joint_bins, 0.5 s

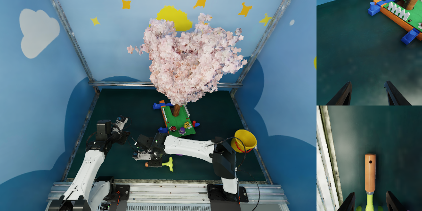R joints 74 115 93 -61 -2 -20, 137 80 76, 1 12 -99, 100 -1 1, 46. L joints 1 55 34 -24 21 17, 283 249 138, 68 -35 -65, -44 -90 2, 47. Camera -126 62 870, 64 0 -77, 1 -100 1

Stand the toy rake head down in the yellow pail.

128 128 129 128 127 129 133 127 134 121 142 118 121 133
